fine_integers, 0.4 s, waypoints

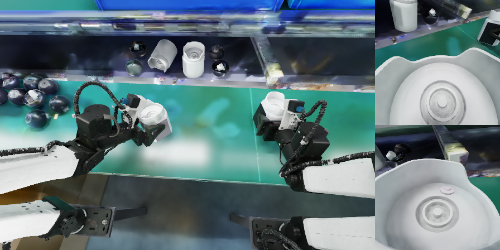R 356 -293 62, 92 10 -39, 7 -99 -9, 81. L 307 105 89, 59 -68 -43, -66 -72 23, 82. Camera 62 -37 601, 42 5 -91, 6 -100 -3
35622,-29341,6218,-25235,-183,-16707,8089,30700,10538,8932,21711,-6684,12125,8178

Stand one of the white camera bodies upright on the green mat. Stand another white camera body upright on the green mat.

39452,-31574,9120,-24838,-43,-18846,3998,32037,8094,9980,21373,-7532,14505,4048
